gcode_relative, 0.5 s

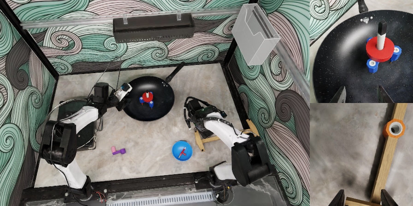R 230 -301 83, 14 -35 -92, -93 -36 0, 46. L 439 82 131, 50 -68 -53, -85 -52 -13, 40. Camera -116 -31 968, 52 -2 -86, -9 -100 -3

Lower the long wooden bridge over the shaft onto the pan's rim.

T1 G91 G1 X-12.1 Y-17.3 Z-15.5 A0.1 B0.2 C-6.3 S44.5
T2 G91 G1 X0.0 Y0.0 Z0.0 A0.0 B0.0 C0.0 S40.4
